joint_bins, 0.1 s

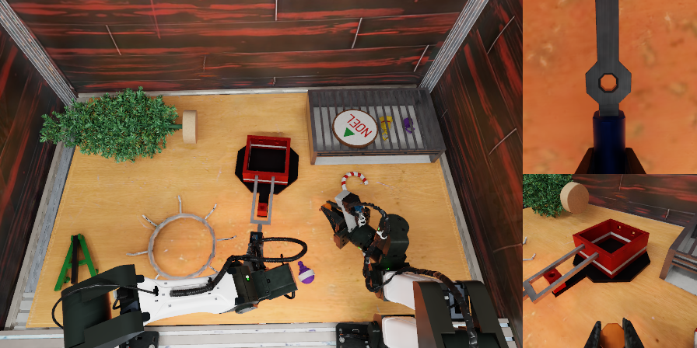R joints 4 80 7 54 -38 -12, 300 -204 110, 75 61 -26, 63 -78 -1, 16. L joints -73 107 62 -34 -21 -65, 157 -19 25, 39 -6 -92, -12 -99 1, 20. Camera -20 -46 924, 46 0 -89, -2 -100 -2

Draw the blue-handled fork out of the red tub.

128 128 128 128 128 128 0 128 128 128 128 128 128 0
